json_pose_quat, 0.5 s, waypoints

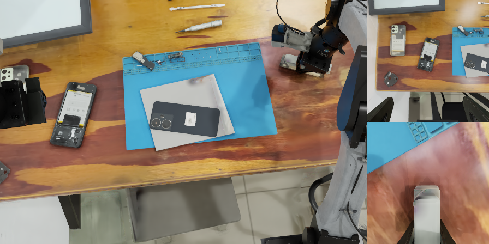R 435 -295 14, 10 23 -97, 89 -45 -2, 28. L 278 278 300, 47 1 -88, 1 -100 0, 92. Camera -1 -3 845, 36 2 -93, -10 -99 -6
{"right": {"position": [0.435, -0.295, 0.014], "rotation": [0.073, -0.846, -0.519, -0.102], "gripper": 0.028}, "left": {"position": [0.278, 0.278, 0.300], "rotation": [0.003, -0.971, -0.002, -0.240], "gripper": 0.092}}

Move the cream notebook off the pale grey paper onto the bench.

{"right": {"position": [0.437, -0.296, 0.015], "rotation": [0.071, -0.846, -0.519, -0.104], "gripper": 0.052}}
